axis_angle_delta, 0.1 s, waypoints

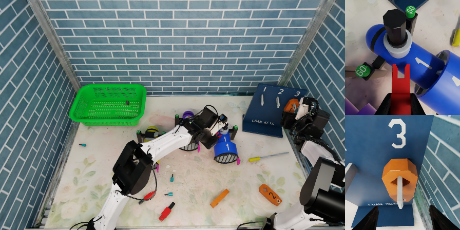R 452 -492 185, 89 -21 -41, -24 -97 -2, 72. L 382 -137 107, 34 -50 -80, -83 -56 0, 24. Camera -106 45 886, 63 0 -78, -1 -100 0

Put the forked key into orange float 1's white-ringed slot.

right position: 0.1 -0.1 2.1; rotation: -0.39 -0.91 0.14 2.8; gripper: 7.2
left position: -0.3 0.8 2.5; rotation: -0.85 -0.49 0.17 1.2; gripper: 0.0
